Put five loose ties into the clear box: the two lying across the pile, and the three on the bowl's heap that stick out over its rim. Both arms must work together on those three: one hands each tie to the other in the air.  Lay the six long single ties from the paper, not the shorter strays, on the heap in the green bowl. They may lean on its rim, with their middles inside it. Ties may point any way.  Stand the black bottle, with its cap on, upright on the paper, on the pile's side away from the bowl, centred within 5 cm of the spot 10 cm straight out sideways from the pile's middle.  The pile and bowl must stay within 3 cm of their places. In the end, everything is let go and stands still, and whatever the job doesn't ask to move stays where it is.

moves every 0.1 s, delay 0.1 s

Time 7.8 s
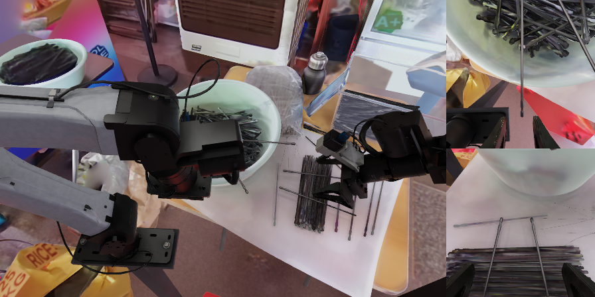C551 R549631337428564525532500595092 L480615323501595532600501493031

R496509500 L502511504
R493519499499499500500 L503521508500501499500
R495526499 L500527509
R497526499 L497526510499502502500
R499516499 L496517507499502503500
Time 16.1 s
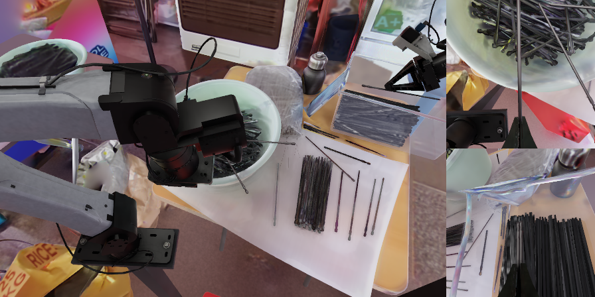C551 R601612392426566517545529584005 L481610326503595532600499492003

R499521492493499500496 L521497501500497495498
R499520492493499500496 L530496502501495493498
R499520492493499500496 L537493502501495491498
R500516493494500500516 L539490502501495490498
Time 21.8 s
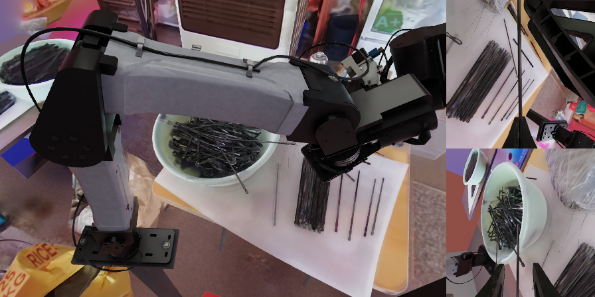C551 R545598355428558539568571519031 L553601331542578547578443524003

R492506502
R493507502
R493507502
R493507503
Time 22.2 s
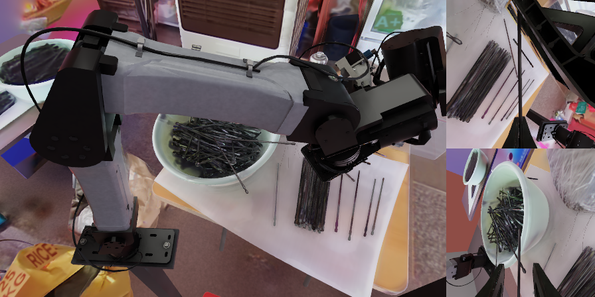C551 R543599357428557539567571520031 L553601331542578547578443524003

R495506502
R497504500
R498503499
R498502499
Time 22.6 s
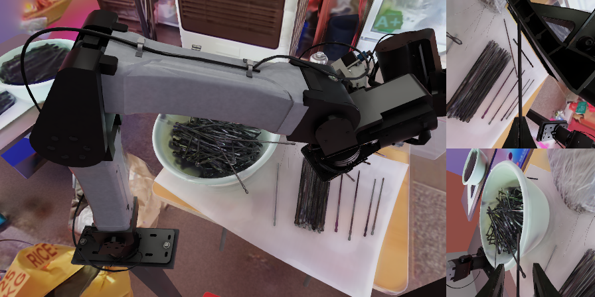C551 R542600357428557539567571520031 L553601331542578547578443524003

R499502500
R499502500
R499502500499500499469
R499502500499500500469
R500501499499500500491
R501502499
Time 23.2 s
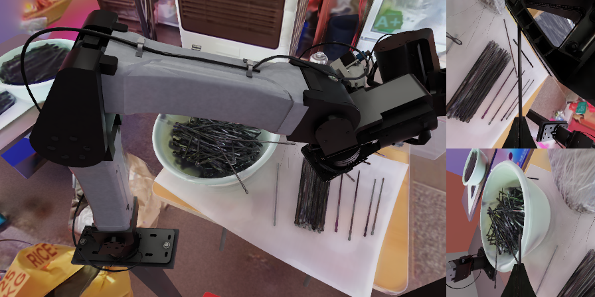C551 R541600357428557539567571519002 L553601331542578547578443524003

R501502499
R500502499
R500502499
R500502499
R500502499
R500502499
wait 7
L500500499500500500524
L499499499500500500524
L499499499500500500515
R501498499
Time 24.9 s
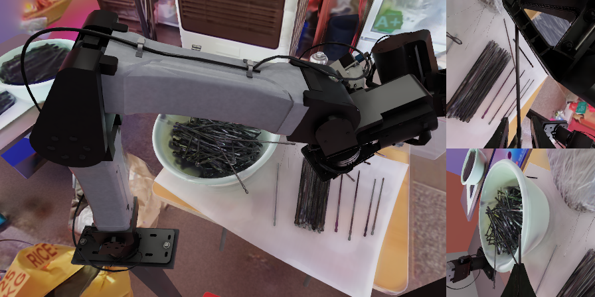C551 R541601357428558539568571518002 L553601331542578547578443524026

R513497505502496498499
R525496510503492496499
R535492514505489496499
R541486518507487497499
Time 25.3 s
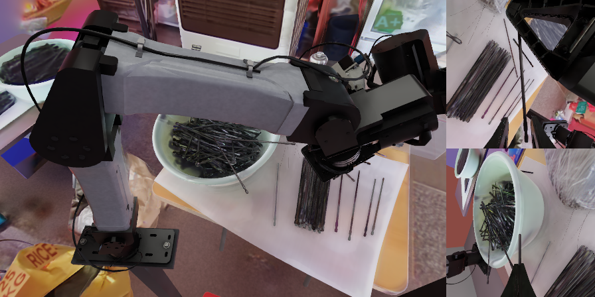C551 R543604357429561535570569520002 L553601331542578547578443524026

R542483515508484497499 L492492496
R541486512508483496499 L485485491
R538485512509482497499 L477481490498499500500
R536480514510481498499 L472476492497499498500
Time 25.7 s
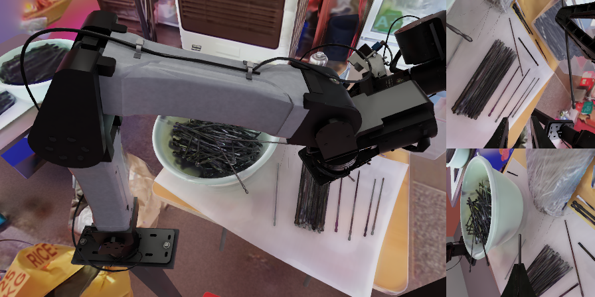C551 R560605365432568528573562528002 L550602329539580546581447524026

R535474516512481500499 L468478497496498498500
R533471518513481501499 L465487497494499500500
R534475517513480500499 L461498497493499503500
R534479518512480499499 L460505498492499505500
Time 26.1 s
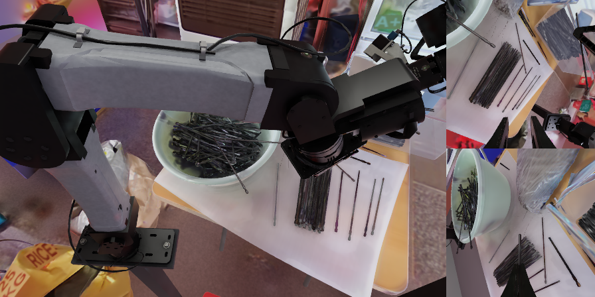C551 R573602369432571519571557540002 L541594327539581543581447525026

R533485520512479498499 L460505499491499505500
R533491521512479497499 L459505501491498504500
R533493523513477496499 L459505501491498504500
R533494525515475495499 L459506500491498504500
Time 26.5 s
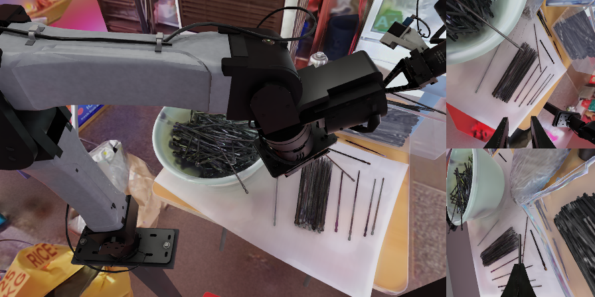C551 R586600374434574510567552554002 L529594325535586537584454529026

R529501529515476496499 L461511500491499505500
R525508531515478497499 L462515500491499505500
R512519529513480497499 L464521500491500506500
R501525525511481496499 L467524499491500506500
